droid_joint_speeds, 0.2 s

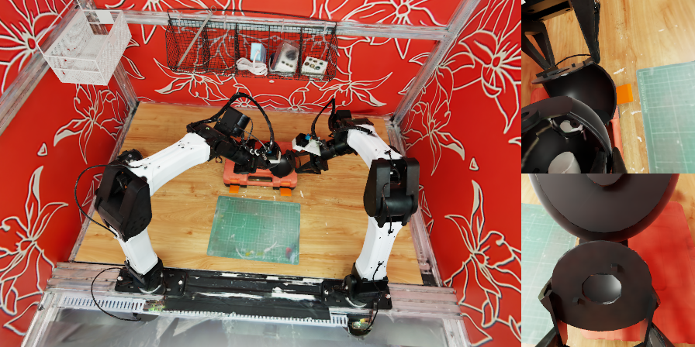R joints 8 116 92 -61 -50 -85, 379 -122 141, -4 76 -64, 100 7 3, 59. L joints -34 101 83 -38 28 60, 329 -6 183, 14 -66 -74, -96 10 -28, 5. Camera -153 -9 897, 54 1 -84, 6 -100 2

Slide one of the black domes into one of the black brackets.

[0.00, 0.00, 0.00, 0.00, 0.00, 0.00, 0.51, -0.12, 0.13, -0.10, 0.31, -0.06, -0.13, 1.00]
